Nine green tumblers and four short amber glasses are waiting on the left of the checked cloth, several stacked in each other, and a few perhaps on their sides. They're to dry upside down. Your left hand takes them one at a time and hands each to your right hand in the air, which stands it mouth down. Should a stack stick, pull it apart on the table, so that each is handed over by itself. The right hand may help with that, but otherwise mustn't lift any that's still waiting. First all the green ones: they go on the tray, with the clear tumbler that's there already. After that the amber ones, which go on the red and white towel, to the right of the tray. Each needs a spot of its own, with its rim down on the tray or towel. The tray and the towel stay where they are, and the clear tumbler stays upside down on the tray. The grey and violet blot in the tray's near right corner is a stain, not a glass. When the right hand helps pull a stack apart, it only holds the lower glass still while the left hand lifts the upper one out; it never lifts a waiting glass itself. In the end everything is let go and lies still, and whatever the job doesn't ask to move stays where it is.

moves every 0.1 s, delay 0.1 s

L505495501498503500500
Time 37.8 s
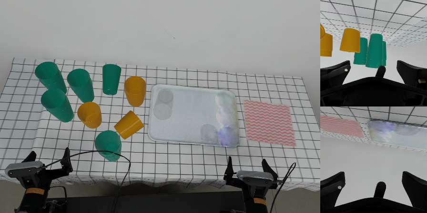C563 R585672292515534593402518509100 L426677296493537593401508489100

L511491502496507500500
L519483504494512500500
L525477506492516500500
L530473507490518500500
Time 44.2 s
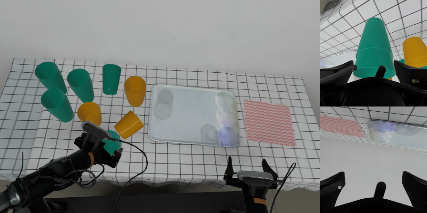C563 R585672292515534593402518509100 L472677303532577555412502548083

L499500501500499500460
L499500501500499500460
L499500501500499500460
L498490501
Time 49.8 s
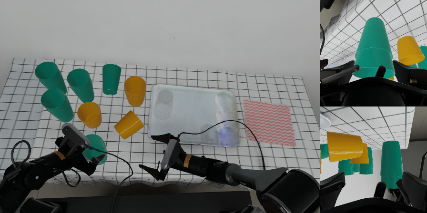C563 R500682299411534530468501405100 L460673298542576550423501564080

R463504493500482505500 L497507495
R461505493500482505500 L498508495498502499490
R465504494500484505500 L498508496
R468503493501485505500 L499507496
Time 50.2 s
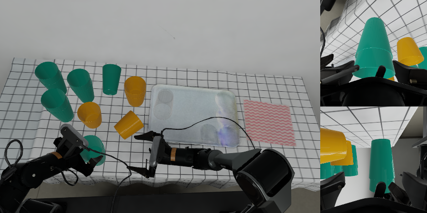C563 R486685298405529511489500401100 L459674298543576549425500566080

R472503493500487505500 L499507496
R474502494500488505500 L499507496
R478501494500490504500 L500507496
R482500495500493503500 L500506496
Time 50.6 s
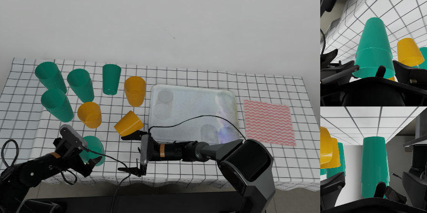C563 R478687297403526499501501400100 L458675297544576549425500566080

R485500496500495502500 L500506497
R487500496499497502500 L500506497
R489500497 L500505497
R489500497 L500506497
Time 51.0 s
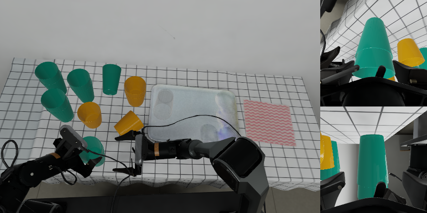C563 R474687296403525496505501400100 L458676297544576548425500566080

R489500499 L500505497
R490500500 L501505497
R493501501 L501505498
R496501502 L500505498
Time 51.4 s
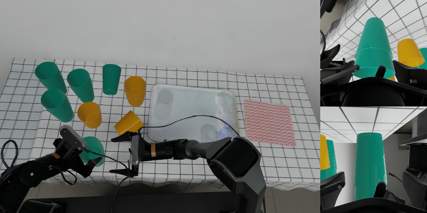C563 R472687295403524494506501400100 L458676297544576548425501567080

R497501502 L500505498
R497501502 L500505498
R497501502 L500504498
R497501502 L500504498
R498501502 L500504498
R498501502 L500504498
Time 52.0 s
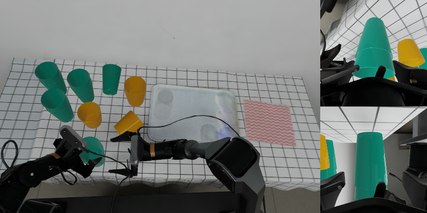C563 R471687296403524495506501400100 L458676297544576548425501567080

L500504498
L500504498
L500504498
L501504498
L501504498
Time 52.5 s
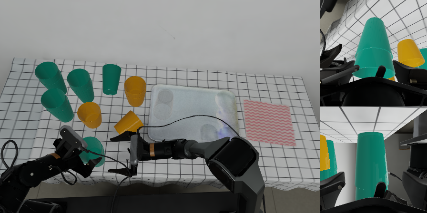C563 R471687296403524495505501400100 L458676297544576548425501566080

L500504498
L500503499
L500503499
L500503499
L500503499
L500503499
L500503499
L500503499
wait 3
R489500499
R478501498 L500502500
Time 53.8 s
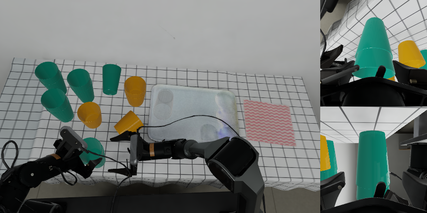C563 R471687296403524495505501400100 L458677297544576548425502566080

R470502498501500501500 L500503500
R467503498 L499503500
R472503498 L499503500
R478503499
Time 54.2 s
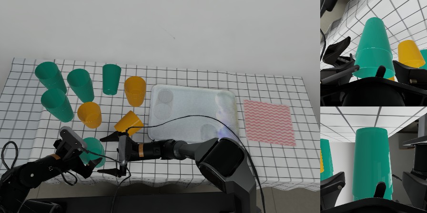C563 R461688296403523495506502400100 L459677297544575548425502566080

R485502499
R490501500
R495500500500500500460
R498500500500500500460
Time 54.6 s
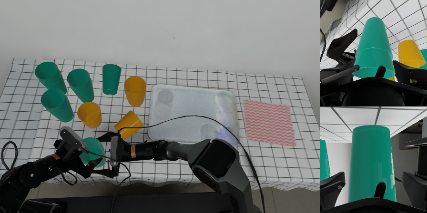C563 R456689295403523495506502400085 L459677297545575549425502566080

R499500500500500500460
R500500498500500500460
R500500498500500500460
R500500498500499500460
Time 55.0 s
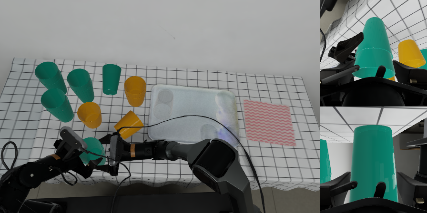C563 R456689296403523496505502400077 L459677297545575549425502566080

R502509497499500497490
R504519497498500495490
R506526496497500493490 L500498499
R507533495497500491490 L500494499
R507532496497500491490 L500489500
R508531496497500491490 L500483500
R508531496497501491490 L501477500
